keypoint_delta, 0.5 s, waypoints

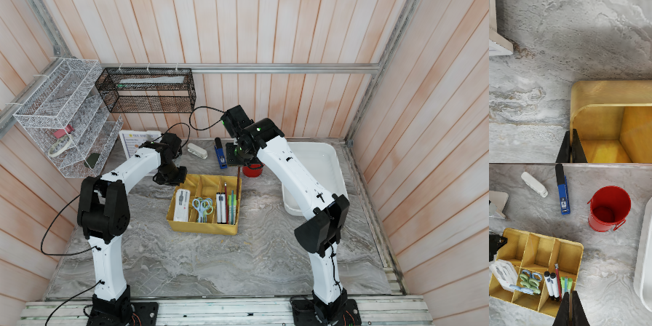R -19 611 518, -18 87 46, 98 13 14, 4. L -266 804 559, 2 98 19, 100 -1 -8, 3. Camera 878, 0 77 64, 100 0 0

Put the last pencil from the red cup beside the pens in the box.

R500505496479509460469512460 L500503497493502495502502494
